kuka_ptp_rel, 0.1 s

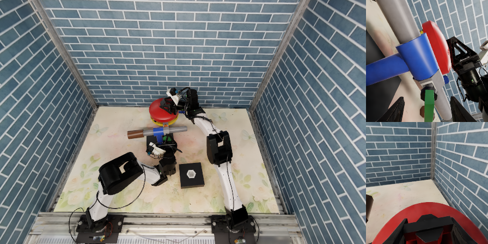R joints 20 146 128 9 -55 -9, 575 44 218, 26 96 -9, 97 -26 2, 54. L joints -55 122 54 68 -63 -70, 383 15 129, 99 14 -1, 6 -35 93, 59. Camera -108 -59 899, 63 -1 -78, 0 -100 2

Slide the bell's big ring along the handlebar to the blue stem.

R: GRIP(42.6)
L: PTP_REL {A1 0.00, A2 0.00, A3 0.00, A4 0.05, A5 0.00, A6 0.00}
L: GRIP(58.4)
